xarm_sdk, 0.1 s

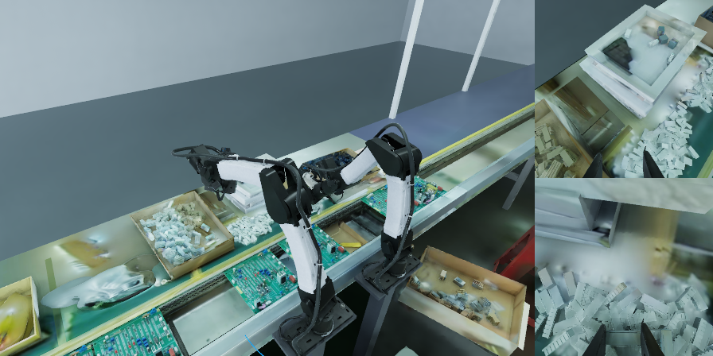R 429 -156 39, 71 13 -70, 22 -98 4, 27. L 497 151 187, 53 -52 -67, -70 -71 0, 33. Camera -310 550 824, 67 -48 -56, -58 -82 0
right.set_servo_cartesian([429.1, -156.3, 38.7, 176.8, -45.8, 14.8])
right.set_gripper_position(253)
left.set_servo_cartesian([497.4, 150.7, 186.7, -179.9, -48.1, -44.9])
left.set_gripper_position(302)

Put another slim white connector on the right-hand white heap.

right.set_servo_cartesian([426.5, -157.0, 34.7, 177.3, -45.4, 14.2])
right.set_gripper_position(198)
left.set_servo_cartesian([497.4, 150.4, 186.8, -179.9, -48.0, -44.9])
left.set_gripper_position(292)
